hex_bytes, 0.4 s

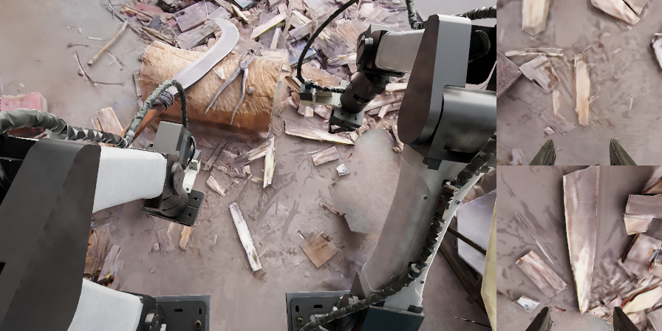R 223 636 361, -13 99 2, 27 2 96, 49. L -127 625 135, -1 100 -1, 97 0 -26, 44. Camera 725, 2 93 36, 100 -2 0

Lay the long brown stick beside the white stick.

7F57EAA7680C80880375C8008008008008008008A9
